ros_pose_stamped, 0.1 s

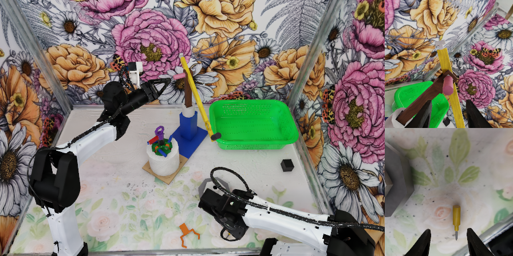R 124 -193 56, 21 -14 -97, -68 -73 -5, 46. L 505 28 360, 54 -83 17, -65 -27 71, 43. Camera -145 -50 876, 65 -1 -76, -2 -100 0
right_pose: {position: {x: 0.1238, y: -0.1929, z: 0.0559}, orientation: {x: 0.923, y: -0.364, z: 0.125, w: 0.024}}
right_gripper: {position: 0.0462}
left_pose: {position: {x: 0.5052, y: 0.0280, z: 0.3601}, orientation: {x: 0.640, y: -0.061, z: 0.476, w: 0.600}}
left_gripper: {position: 0.0432}

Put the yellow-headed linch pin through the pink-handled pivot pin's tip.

right_pose: {position: {x: 0.1283, y: -0.1935, z: 0.0352}, orientation: {x: 0.926, y: -0.355, z: 0.126, w: 0.021}}
right_gripper: {position: 0.0474}
left_gripper: {position: 0.0440}
